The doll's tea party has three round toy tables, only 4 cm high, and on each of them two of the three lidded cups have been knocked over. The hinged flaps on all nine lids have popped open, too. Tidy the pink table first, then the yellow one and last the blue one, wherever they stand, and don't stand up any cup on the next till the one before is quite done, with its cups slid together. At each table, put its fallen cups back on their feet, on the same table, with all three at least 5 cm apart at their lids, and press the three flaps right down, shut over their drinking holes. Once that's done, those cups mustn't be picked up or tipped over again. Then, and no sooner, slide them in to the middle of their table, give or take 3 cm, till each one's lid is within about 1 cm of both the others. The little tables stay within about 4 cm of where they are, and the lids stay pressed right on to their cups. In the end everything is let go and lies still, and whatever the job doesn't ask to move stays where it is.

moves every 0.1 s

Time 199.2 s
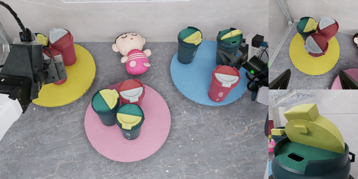C560 R578684405429490570570501571077 L429661365482567572597499525093

R499513500
R499505500
R499505500
R499505500
R499505500
R499505500
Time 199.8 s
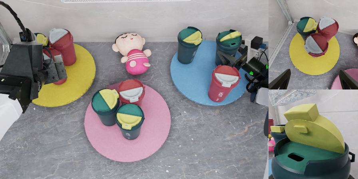C560 R578685405429490570570500571077 L429661365482567572597499525093

R499505500499500500517
R499505500499500500517
R500505500499500500515
R500507500
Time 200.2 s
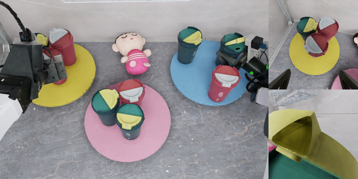C560 R578684405429489569570498571093 L429661365482567572597499525093

R500507500
R500508500497500501500
R500507500
R500506500
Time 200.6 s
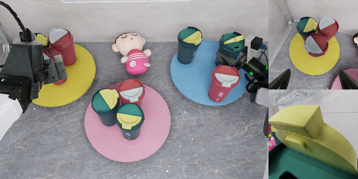C560 R578685405429489569570498571093 L429661365482567572597499525093

R510498491500501500500
R520491481502502499500
R528484472505502498500
R525475476507502497500
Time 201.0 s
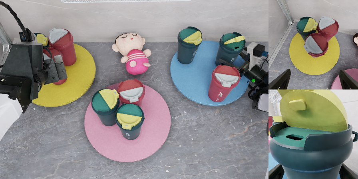C560 R583692400431492572572503570093 L429661365482567572597499525093

R528464479511508495500
R529462479513514493500
R530468475511521491500
R532473475510525490500
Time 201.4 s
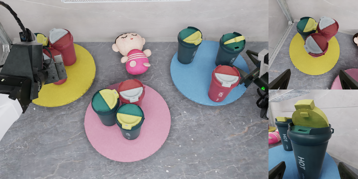C560 R591689392440492579580498560093 L429661365482567572597499525093

R533474477509529490500
R532471480509530489500
R527473483507531490487
R524474484504531491487
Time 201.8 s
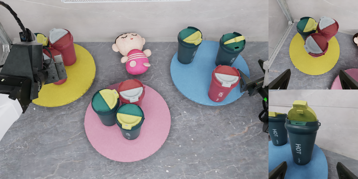C560 R598689385463497593593492537084 L429661365482567572597499525093

R524474483503531491471
R524473480501531491477
R521470479498530491466
R519468478496529492477
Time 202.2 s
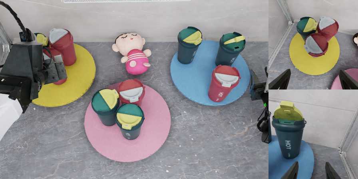C560 R604686378490503599598486510043 L429661365482567572597499525093

R515465480491526495466
R511466481487524498477
R501471487481516504474
R493479491477509508485
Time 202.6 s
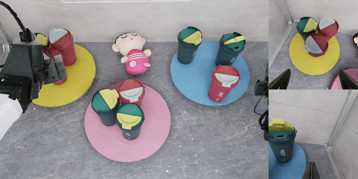C560 R605673374509513599598484493002 L429661365482567572597499525093

R486482497475503511500
R481479501475500512500
R475482504475497512500
R471486506474495511500
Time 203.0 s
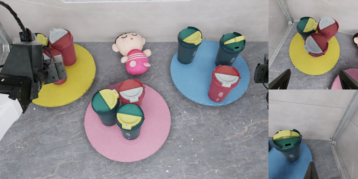C560 R600665379506534594600491497000 L429661365482567572597499525093

R469489506473493509500
R467490506472491508500
R464493514471489506500
R461493520471487504500
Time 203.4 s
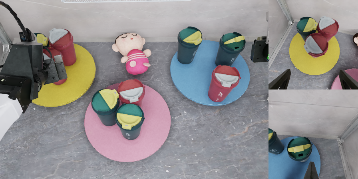C560 R592655388497552585600496506000 L429661365482567572597499525093

R463500523476487502500
R468508519481488501500
R475516512484490501500
R481514508488492501500
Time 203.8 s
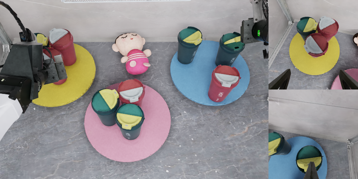C560 R584656399489565575599498516000 L429661365482567572597499525093

R486510507492494501500
R489506506496496501500
R491502507499496501500
R492501507500497501500
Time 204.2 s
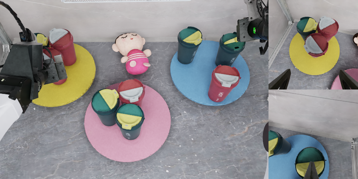C560 R583660402488569571598499518000 L429661365482567572597499525093

R492500508500497501500
R492498507501497502500
R492498507501497501500
R491498506501497502500
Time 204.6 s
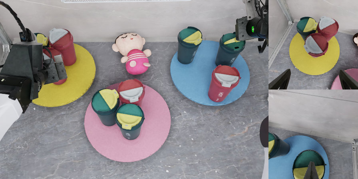C560 R583661405488570571598499518000 L429661365482567572597499525093

R491497507502497501500
R491496504501497501500
R491495501501497501500
R492493500502497502500
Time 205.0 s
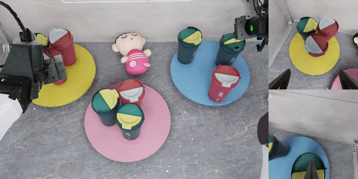C560 R583662406487570571598499519000 L429661365482567572597499525093

R493493499502498502500
R492493499502498502500
R493493499502498501500
R493492500502498501500
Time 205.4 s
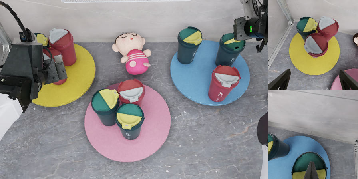C560 R582663406486570570598500520000 L429661365482567572597499525093

R495490500502498501500
R497489500
R499490500
R500490500
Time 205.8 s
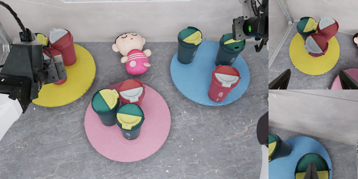C560 R581663406484570570598501521000 L429661365482567572597499525093

R501492500
R501493500
R501496499
hold
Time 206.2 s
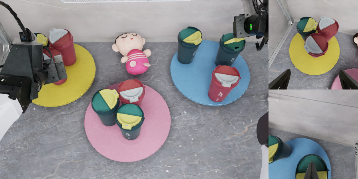C560 R581660407484568571598500521000 L429661365482567572597499525093

R501502498
R501502499
hold
hold
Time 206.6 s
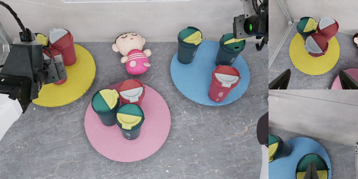C560 R581661406484569571598500521000 L429661365482567572597499525093

hold
R505491495505501500500
R509483490509501499500
R510489485509501499500
R510488489510501499500
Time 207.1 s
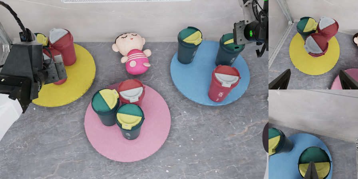C560 R581662401484569571598500521000 L429661365482567572597499525093

R512495492509501499500
R512506492507501500500
R511517492504501500500
R509519492503501500500
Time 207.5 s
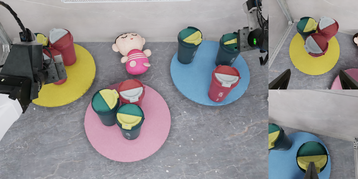C560 R583664397485566574598499521000 L429661365482567572597499525093

R507520494
R506521495501500500500
R505514497
R505507498502501500500
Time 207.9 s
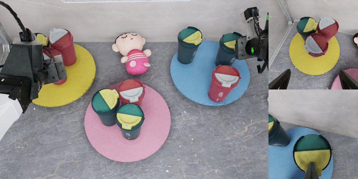C560 R583671395485567573598499521000 L429661365482567572597499525093

R505506494499501500500
R505511489496501500500
R505502497495502501500
R506494504494504501500
